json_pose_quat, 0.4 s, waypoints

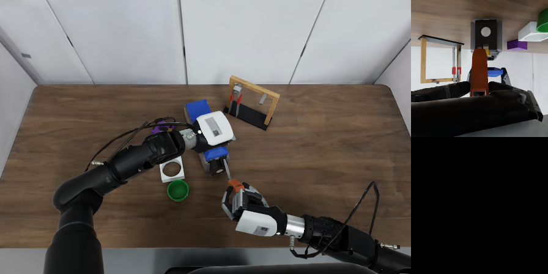R 285 -54 145, 90 20 -39, -22 97 0, 23, tips -46 136 168, -42 174 165, -39 123 101, -55 122 97, -76 121 92. L 417 1 124, 10 5 -99, 27 -96 -2, 65, tips 32 113 180, 30 197 176, 27 120 107, 46 120 106, 66 124 106. Camera 71 40 828, 47 -2 -88, -4 -100 0
{"right": {"position": [0.285, -0.054, 0.145], "rotation": [0.550, -0.095, 0.828, 0.060], "gripper": 0.023, "thumb": [-0.046, 0.136, 0.168], "index": [-0.042, 0.174, 0.165], "middle": [-0.039, 0.123, 0.101], "ring": [-0.055, 0.122, 0.097], "little": [-0.076, 0.121, 0.092]}, "left": {"position": [0.417, 0.001, 0.124], "rotation": [0.016, -0.989, -0.134, -0.052], "gripper": 0.065, "thumb": [0.032, 0.113, 0.180], "index": [0.030, 0.197, 0.176], "middle": [0.027, 0.120, 0.107], "ring": [0.046, 0.120, 0.106], "little": [0.066, 0.124, 0.106]}}

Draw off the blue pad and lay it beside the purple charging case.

{"right": {"position": [0.332, -0.070, 0.157], "rotation": [0.584, -0.017, 0.811, 0.029], "gripper": 0.000}, "left": {"position": [0.425, 0.056, 0.121], "rotation": [0.014, -0.989, -0.134, -0.061], "gripper": 0.019}}
